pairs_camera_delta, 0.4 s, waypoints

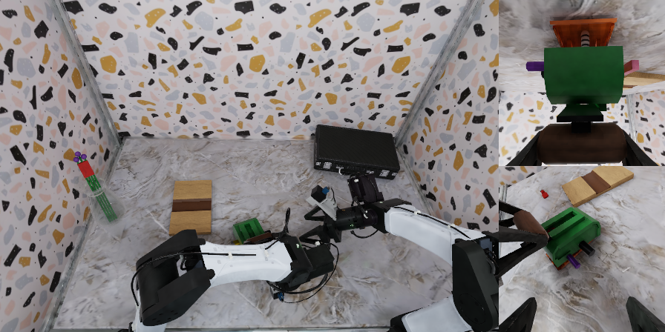R 161 169 825, -83 27 49, 30 -52 80, 87. L 28 203 797, -29 -11 95, -93 25 -26, 72. Camera 848, 3 -66 -75

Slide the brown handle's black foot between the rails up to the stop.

R: grip=-1 | L: position x=-5 y=+1 z=+2 rotation rx=+0.2 ry=-0.8 rz=+0.3 grip=-40
